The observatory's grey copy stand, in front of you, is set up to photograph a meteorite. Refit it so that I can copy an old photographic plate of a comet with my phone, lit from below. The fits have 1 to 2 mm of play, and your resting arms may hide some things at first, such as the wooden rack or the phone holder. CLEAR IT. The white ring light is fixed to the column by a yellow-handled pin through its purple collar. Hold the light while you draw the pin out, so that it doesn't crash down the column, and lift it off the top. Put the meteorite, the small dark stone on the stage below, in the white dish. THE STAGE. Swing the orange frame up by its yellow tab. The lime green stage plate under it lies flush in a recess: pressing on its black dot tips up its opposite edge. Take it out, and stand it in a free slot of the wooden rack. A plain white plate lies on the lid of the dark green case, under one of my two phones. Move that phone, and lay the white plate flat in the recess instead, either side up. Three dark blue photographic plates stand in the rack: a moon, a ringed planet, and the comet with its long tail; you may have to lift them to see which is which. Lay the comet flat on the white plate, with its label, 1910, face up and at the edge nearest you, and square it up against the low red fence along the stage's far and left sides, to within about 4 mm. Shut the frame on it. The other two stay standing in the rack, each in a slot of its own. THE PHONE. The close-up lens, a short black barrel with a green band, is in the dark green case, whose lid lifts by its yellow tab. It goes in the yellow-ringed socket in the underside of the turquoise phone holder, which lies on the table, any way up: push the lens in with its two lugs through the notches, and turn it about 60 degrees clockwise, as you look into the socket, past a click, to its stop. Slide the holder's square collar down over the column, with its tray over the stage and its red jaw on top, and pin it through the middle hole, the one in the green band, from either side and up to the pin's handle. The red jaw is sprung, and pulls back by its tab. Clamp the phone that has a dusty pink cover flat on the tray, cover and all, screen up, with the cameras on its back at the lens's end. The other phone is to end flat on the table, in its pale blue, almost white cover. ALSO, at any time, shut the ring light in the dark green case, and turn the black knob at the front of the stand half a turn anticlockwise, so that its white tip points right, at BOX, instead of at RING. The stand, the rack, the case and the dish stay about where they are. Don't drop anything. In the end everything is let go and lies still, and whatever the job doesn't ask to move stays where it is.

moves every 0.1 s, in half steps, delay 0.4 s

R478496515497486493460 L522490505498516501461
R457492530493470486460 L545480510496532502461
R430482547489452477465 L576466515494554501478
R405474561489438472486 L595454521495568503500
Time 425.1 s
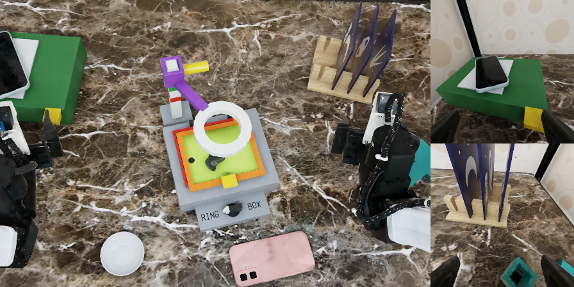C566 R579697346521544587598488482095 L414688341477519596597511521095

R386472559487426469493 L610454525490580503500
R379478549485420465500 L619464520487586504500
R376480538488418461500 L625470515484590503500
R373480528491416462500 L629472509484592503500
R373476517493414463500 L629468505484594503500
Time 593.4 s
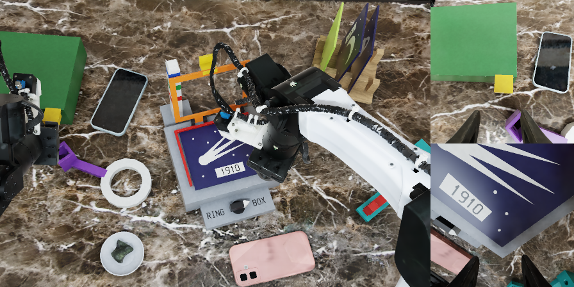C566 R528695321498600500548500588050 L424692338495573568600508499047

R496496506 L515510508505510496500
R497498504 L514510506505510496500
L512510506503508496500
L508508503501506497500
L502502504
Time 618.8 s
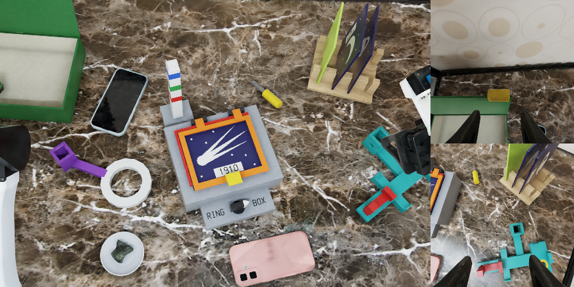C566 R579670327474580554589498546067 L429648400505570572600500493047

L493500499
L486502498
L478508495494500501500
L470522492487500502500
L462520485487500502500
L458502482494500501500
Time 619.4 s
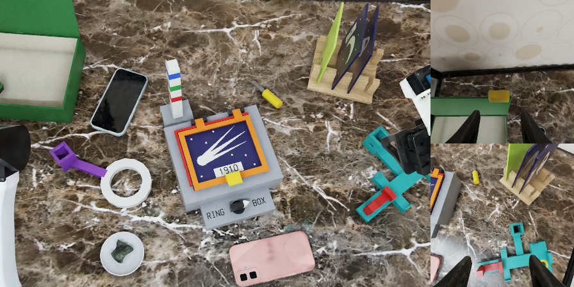C566 R579670327474580554589498546067 L429646400505568573600501493047

L457498476494502501500
L457506465490502503500
L458522454487502502500
L460554448480502501500
L460592444470502499500
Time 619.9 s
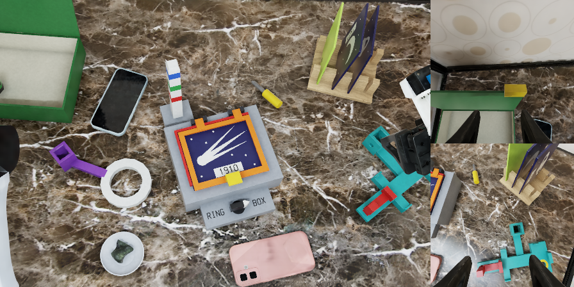C566 R579670327474580554589498546067 L422648399503572570600502495047

L462600436472504498500
L465598428479504497500
L469598422483504497500
L470602410488504497500
L466608397488502497500
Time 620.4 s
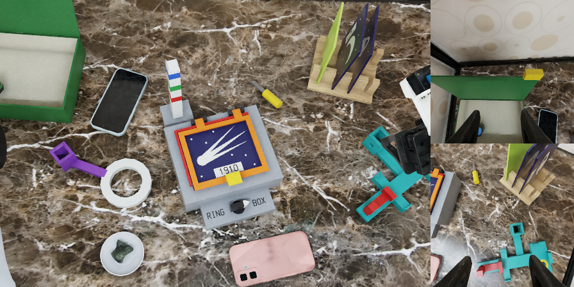C566 R579670327474580554589498546067 L413644391501574568600503495047

L461616381488500497500
L455620371489500496500
L456620368492498497500
L459620364
L459616364
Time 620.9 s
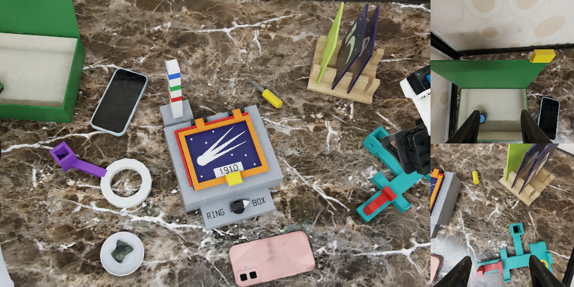C566 R579670327474580554589498546067 L410648386502580561600502493047

L458604363
L458590363
L456582363507496501500
L456582363507496501500
L458582363507496501500
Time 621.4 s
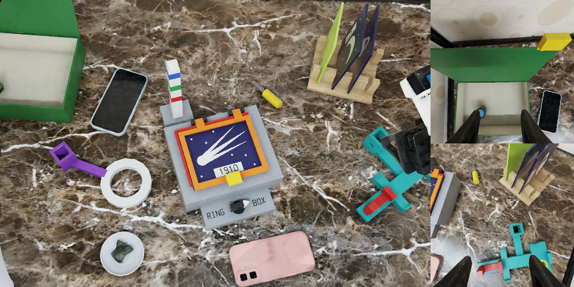C566 R579670327474580554589498546067 L409653385504584555600501493047

L458582363507496501500
L458580363507496501500
L459580364507496501500
L459580364509496500500
L459578364509496500500
L459578364509496500500
L458578363509496500500
L458578363509496500500
L459578364509496500500
L459580364509496500500
L458580363509496500500
L459578364509496500500
L459580364509496500500
L459580364509496500500
L459580364509498500500
L459580364509498500500
L458580363509498500500
L459580364509498500500
L459580364509498500500
L459580364509498500500
L458580363507498501500
L499492507500500500500
L501488511504500500500
L508476512509500500500
L505452515519500502500
L505456506514500502500
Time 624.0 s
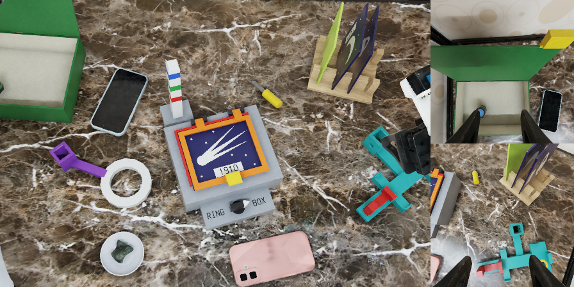C566 R579670327474580554589498546067 L409655385504585553600500493047

L506464499510500502500
L505472497507500501500
L507474497
L507478497
L505484497
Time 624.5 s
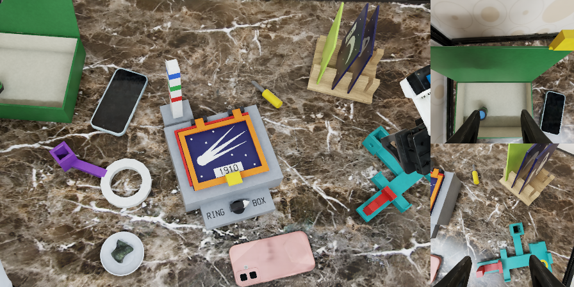C566 R579670327474580554589498546067 L408656386503585553600500493047

L504492498
hold
hold
hold
L500498504
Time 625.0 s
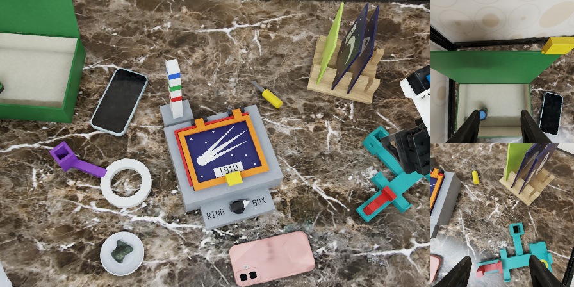C566 R579670327474580554589498546067 L408653386503583555600501493047

L499494507
L499496507
L498496505
L499500498
L499506494
L500508491
L501508493
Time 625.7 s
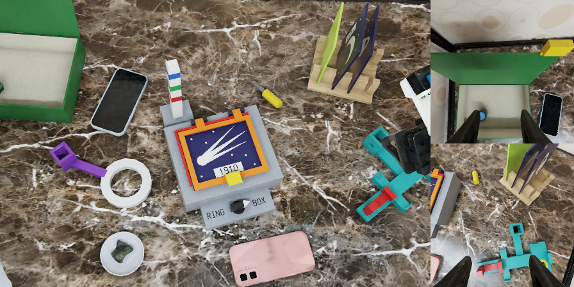C566 R579670327474580554589498546067 L408652387503583556600501493047

L499506494
hold
L498490505507500501500
L497486512510500502500
L498498510
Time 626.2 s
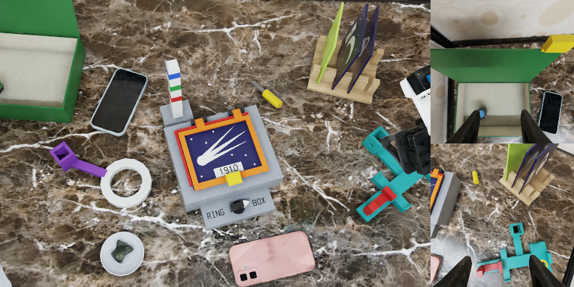C566 R579670327474580554589498546067 L409654385503584554600500494047

L499504503
hold
hold
L501504497
L501502497
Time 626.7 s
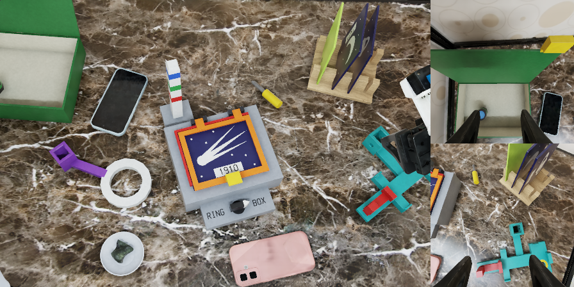C566 R579670327474580554589498546067 L408653386503583556600501494047

hold
hold
hold
R511512504495498498500 L501508488498500501508
R523524507488496494500 L502516477497500499508
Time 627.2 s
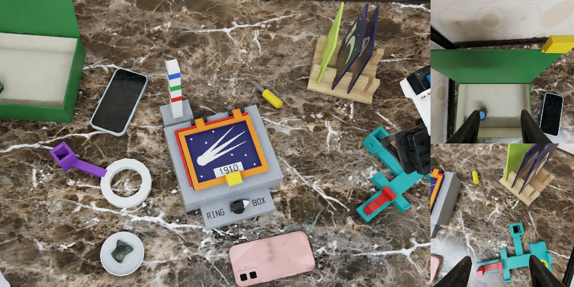C566 R579670327474580554589498546067 L408654386503583556600501494047

R539542512482494491500 L495534462496500500505
R550554511479492488500 L485538460496500502500
R554560510475490485500 L463554456488500503500
R554560507475488485500 L443570452481500502500
R555560509474486484500 L426588447473500504500
R558562505472486484500 L424602439466500503500
R557564504471486485500 L435604453469504504500
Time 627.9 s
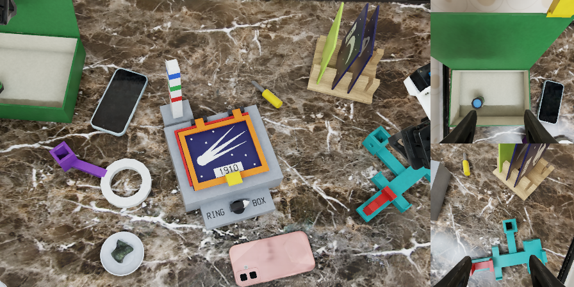C566 R585676330477585547588498547067 L409660377504587549600500493055

R556564502471486485500 L446608466469504504500
R555566500471488485500 L454612482470506503500
R555564498471488485500 L459620493471504500500
R549558496472488487500 L465616497473504500500
R541550493475490490500 L470600497478502500500
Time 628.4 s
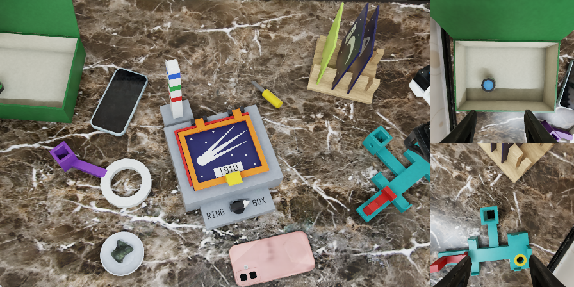C566 R597686334483593533585497553067 L397674367501593535600501495055

R523534489480492494500 L478570495484502499500
R510522484486494498500 L484548494488502499500
R500514482487496502500 L488538494490500498500
R498514483490498503500 L490536494490500498500
R497512484490498503500 L490536494490500498500
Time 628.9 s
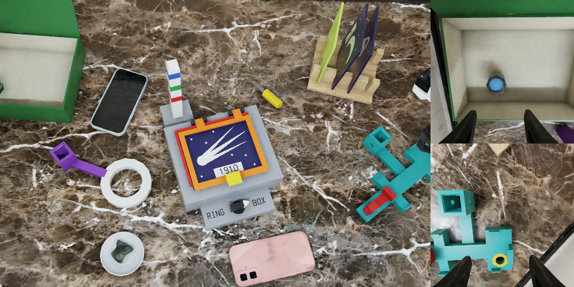C566 R608696338490597521581496558067 L391689366500597525600502493055

R497514484490498503500 L492536493489500496500
R496512487490500503500 L493532495490500498500
R497510490493500503500 L496522495493500499500
R499504494 L499504498
L502494499
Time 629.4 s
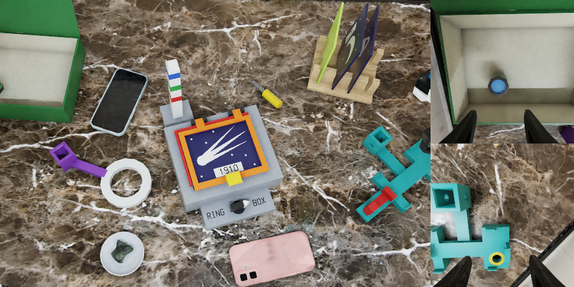C566 R609697337491598519580496560067 L390691366500597523600502493055

L502494499
hold
hold
hold
hold
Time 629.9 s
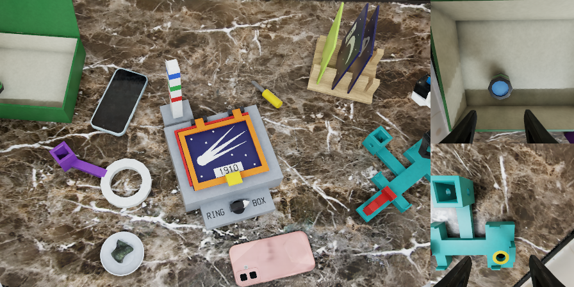C566 R608699336490598515580499560067 L389694365500598520600501493055

hold
L501504502502488499500
L502508504501478497500
L502516508501464497500
L501524511501454497500
L502538513502448499500
L505550515501446497500
L503564516499460498500
L499572521500472500500
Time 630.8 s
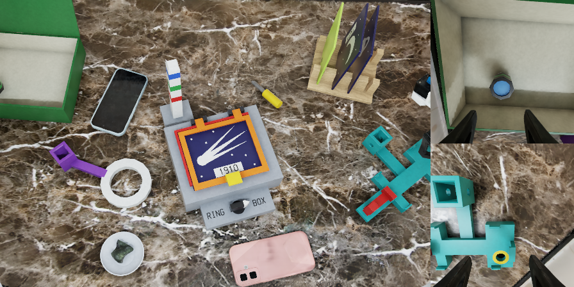C566 R608699336490598515580499560067 L389695366499598520600501502055

L496570515500484500500
L497560512500490500500
L499540512500494500500
L500524509
L501518506
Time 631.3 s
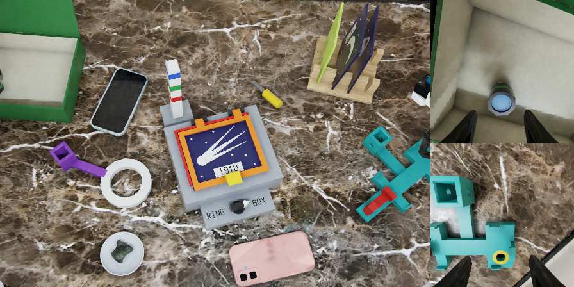C566 R608699336490598515580499560067 L389702368495598519597500525055

L501514506
L502514504
L502514504
L502514504500498500460
L503510501500498500460
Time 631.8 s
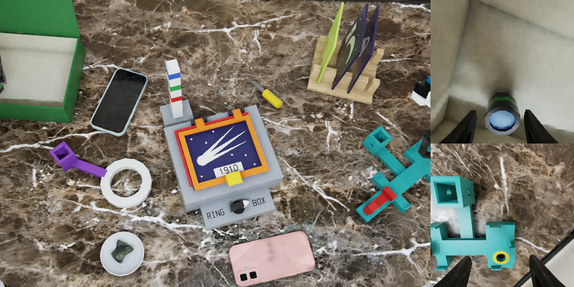C566 R608698336490598515580499560067 L389706368495598519596500528055

L502508499500500500462
L502508499500500500465
L502508499500500500464
L502508499500500500464
L502508499
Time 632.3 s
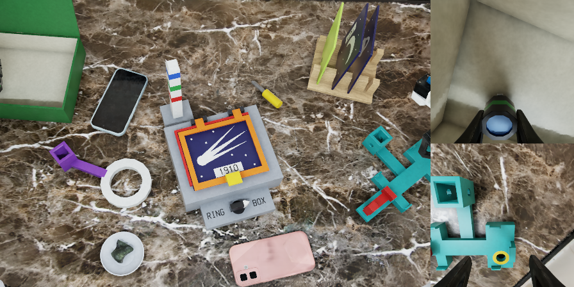C566 R608698336490598515580499560067 L389707369494598519596500529036

L502508499
L502508499
L502508499
L502508499
L502508499
L502508499
L502508499
R487476500510516497495 L501494497
R476452501521530497495 L502480495
R462434499533552495495 L503456492
R449424500542566495495 L504434489
R445438506547576495495 L505398487
R452456510548584494495 L505368487
R460476513551590495500 L524356477509504496490
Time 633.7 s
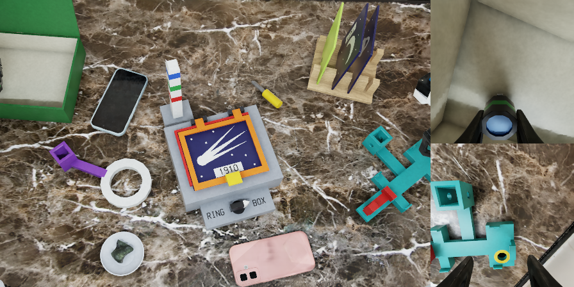C566 R607696335492598520584496553063 L389707369494598519596500529036

R467486514553594494500 L542354462512508492490
R472490516557598495500 L583374447519516480490
R478490519561600493500 L618398441528524471490
R482496518565602493500 L641424439535530461490
R485502514567602492500 L646432454542532458490
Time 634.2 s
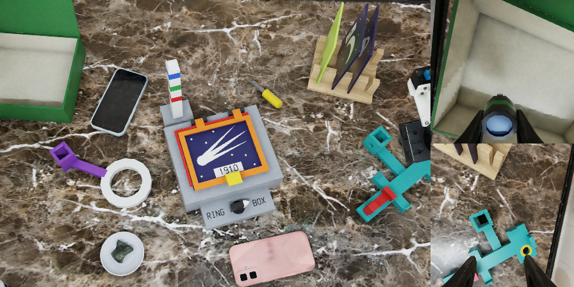C566 R592687333508589544598484515056 L390696368494598518596500529036

R492510511565598493500 L645430470548534457490
R496522506561592493500 L643426475552534457490
R503534501556584493500 L646422476554534456490
R503536496552574493500 L647420473553532454490
R506530495547562491500 L647418473553532452490
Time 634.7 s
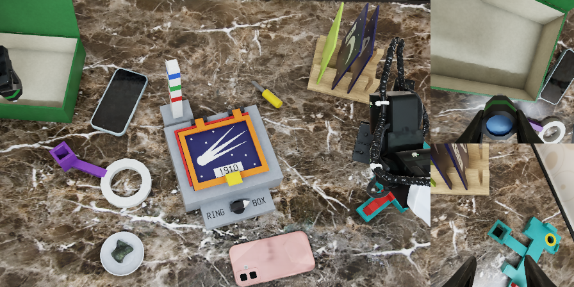C566 R580690334536575556592483465056 L411685353514595527597481516036

R507520497542552491500 L646418472553532452490
R510498502537538493500 L645416470552532451490
R511484504530526492500 L646414467553532450490
R513480500521516492500 L645410465553530450490
R513482498514510491500 L645406464553530448490
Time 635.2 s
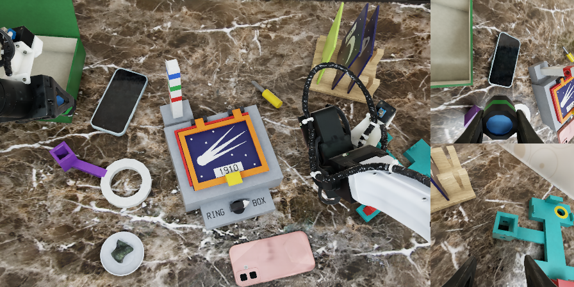C566 R576702334560563550570490430056 L439681344542581541590458491036

R510486497511508490500 L639402466553530448490
R510486497508506489500 L634400469553528448490
R508488498506506490500 L622400472552526451490
R508492498505504491500 L611398473551524453490
R505496497502502495500 L593398477548520457490
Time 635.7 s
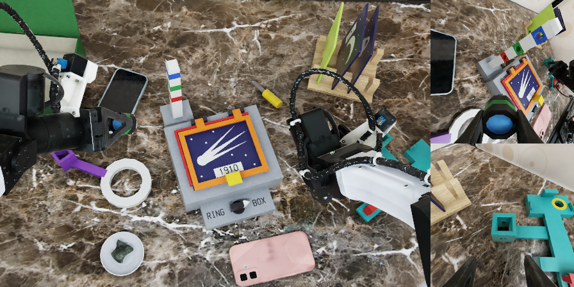C566 R576702335565558550562498421056 L466677333568558545573441466036

L580406481543518461490
L563422487537512467490
L548432490533510471490
L527438496527504478490
L512444501523502482490
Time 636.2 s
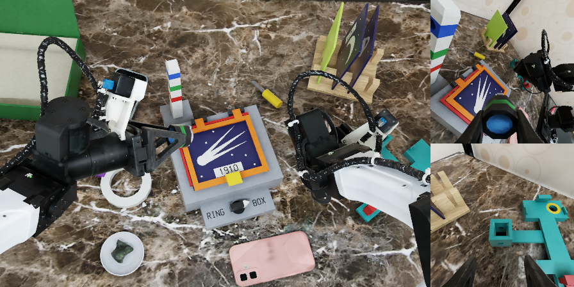C566 R577700334569553550559499420056 L489670325585533541552435444036

L502448504518500487490
L501458502515500490490
L501464502514500493490
L500466500514500493490
L500470500513502494490
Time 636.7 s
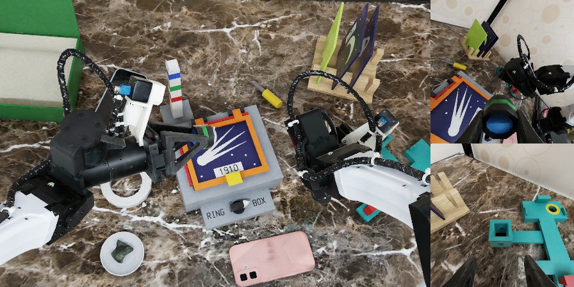C566 R578700334569553550559499419056 L497666323590520539542435436036

L499476498509502496490
L499482498507502497490
L498486496
L498488496
L500494496
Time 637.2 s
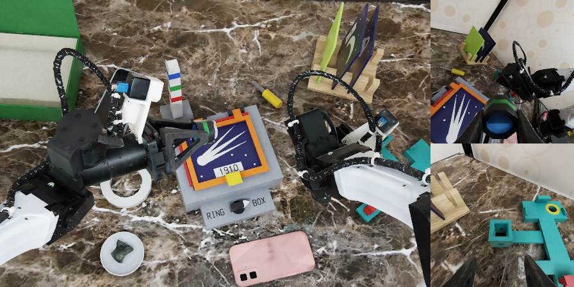C566 R578700334569553550559499419056 L497663323590516540540437434036

hold
hold
hold
hold
hold
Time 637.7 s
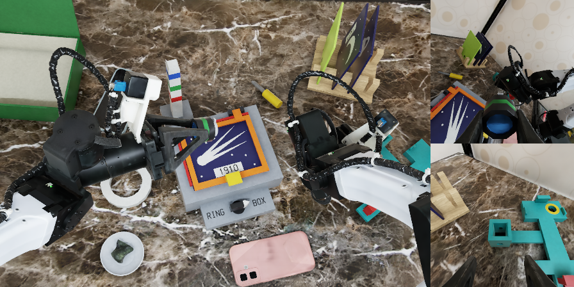C566 R578700334569553550559499419056 L497661323591513540539438432036

hold
hold
hold
L500504500
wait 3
R509508509
R519516517
R534524528502500499500
R543532535
R542532537
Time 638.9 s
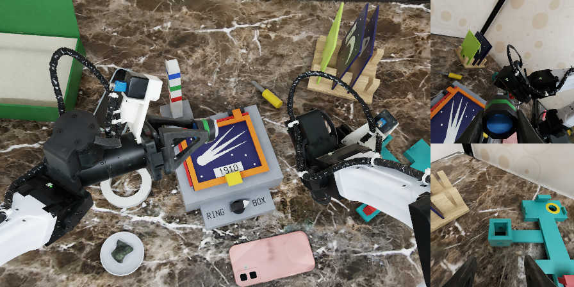C566 R577701334568553550560499420056 L498661323591513540539438431036

R534526539
R525518534505498502500
R521512530
R514508520
R509504514
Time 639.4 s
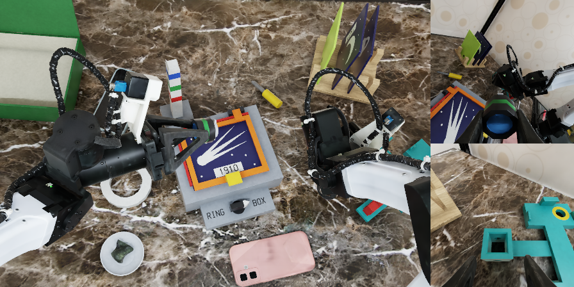C566 R584706338569553549559498420056 L498661323591513540539438431036

R506504508
R507504505
R508504503
R508506503
R507504501500502500460
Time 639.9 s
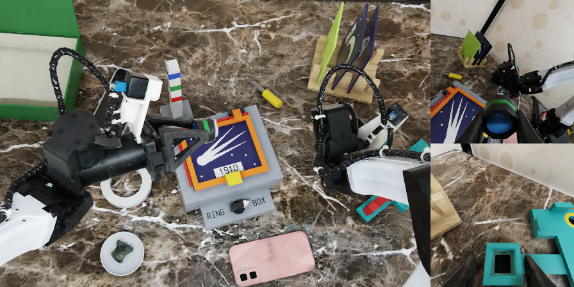C566 R586708342568552551561500420056 L498661323591513540539438431036

R503502501500500500460
R501500502500500500462
R501500502500500500467
R501500502500500500467
R501500502500500500467
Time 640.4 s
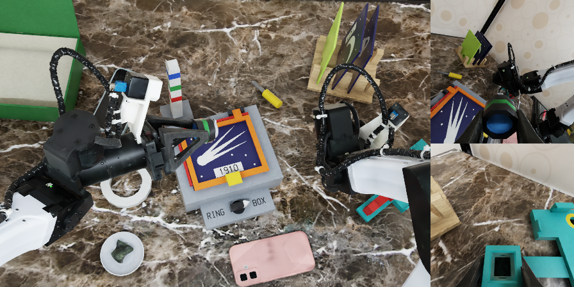C566 R587708342568553551560500420036 L498661323591513539539438432036

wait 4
R500480500 L521504512
R500462500 L544508523499500503490
R500436500 L560506533
R499410498 L565488538
R487382504505498515490 L550476536507498497490
R475362512510496531490 L542476533508496494490
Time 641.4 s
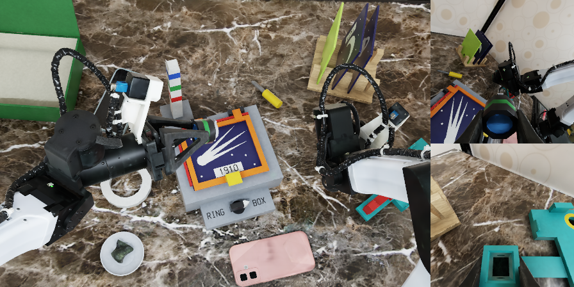C566 R587708342568553551560499420034 L499663323591515539539437432036

R455362513512494552490 L527472525508496494490
R442374508508492567490 L517472516508498494490
R431392500502488577490 L511470513508498494490
R424400494498486583490 L510468511508498494490
R419398493500484587490 L508468512508498494490
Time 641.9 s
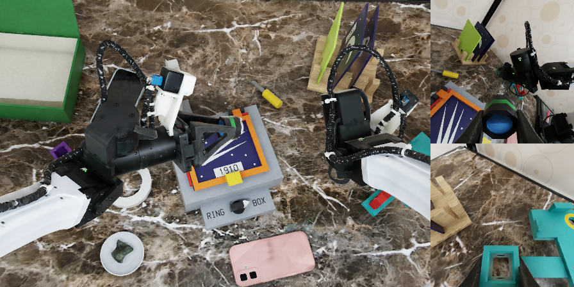C566 R584697343559562551564503423034 L508667328591519537540437434036

R412390493501484590490 L509470509508498494490
R407382496505482593490 L508474507506500495490
R403376498508482594490 L504484505
R400370499509480598490 L502494504
R397364499511480597490
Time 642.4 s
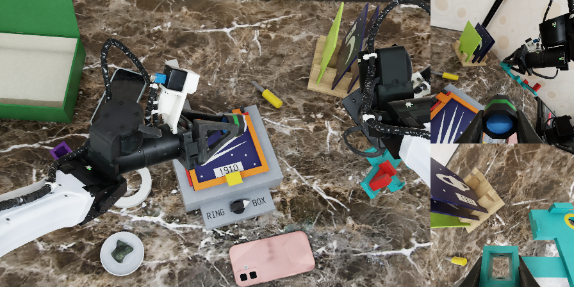C566 R572682344521583551559531426034 L509666329591518538540438433036

R395360499511480597490
R394360500511480597490
R398366500511478592490
R405372501511480588490
R416378505513480578490
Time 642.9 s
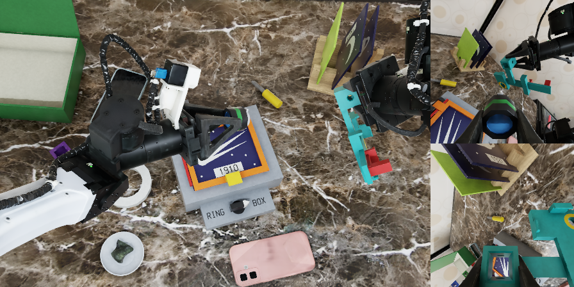C566 R559668345472583548540556427034 L510664329591515539539439432036

R426380507514482571490
R436388504516484561490
R445396502514484553490
R457414498515486540490
R468430493514488529490
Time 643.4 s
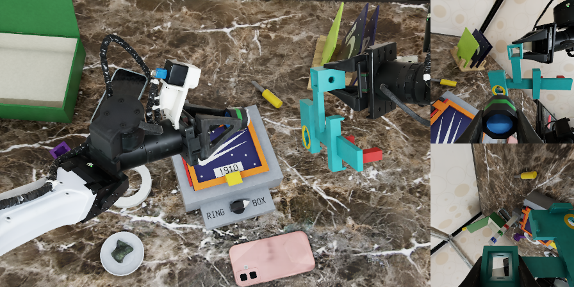C566 R546656345435562545514567427034 L510664329591515539539438432036

R473442491512488521490
R477448489513490518490
R479448488514490515490
R480448490514490515490
R484448490513490514490
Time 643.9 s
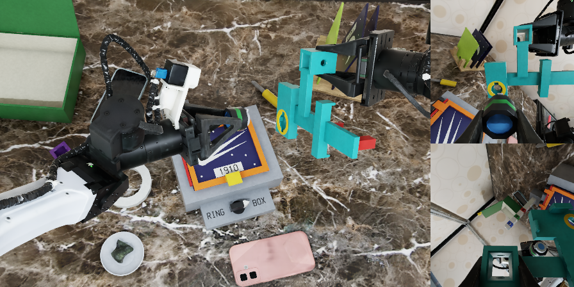C566 R541648347424547544502570428034 L510664329591515539539438432036

R488456488511492510490
R493464490510494506490
R496470491508498503490
R498480496506500499490
R500490500
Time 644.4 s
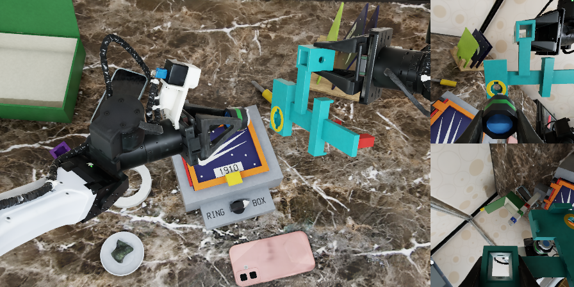C566 R540646347420542543499571429034 L510664329591515539539438432036

hold
hold
hold
hold
R501504502
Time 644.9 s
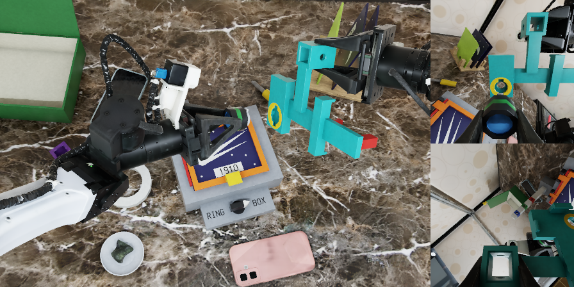C566 R539642346418538543499574432034 L510664329591515539539438432036

R501506502
R501508502
R501508502
R501506502
R500506500
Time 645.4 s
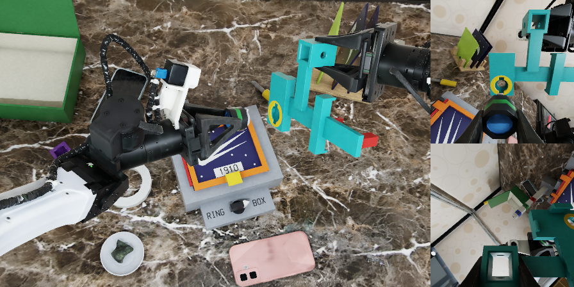C566 R539641346418538544499574433034 L510664329591515539539438432036

R500504500
hold
hold
hold
hold
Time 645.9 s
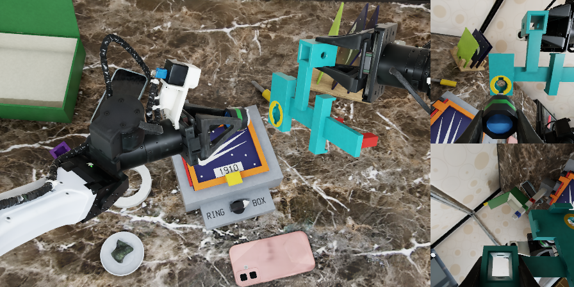C566 R539642346419539544499574433034 L510664329591515539539438432036

L510502502
L520506506
L533508513499502498490
L542510513
L540506514
L535500512
L528496513505498496490
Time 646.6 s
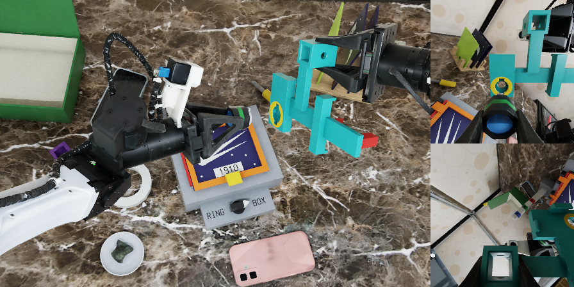C566 R539642346419539544499574433034 L512664330591516538539438432036

L526496512505496496490
L516496510505496496490
L509494505
L503492505
L502490504
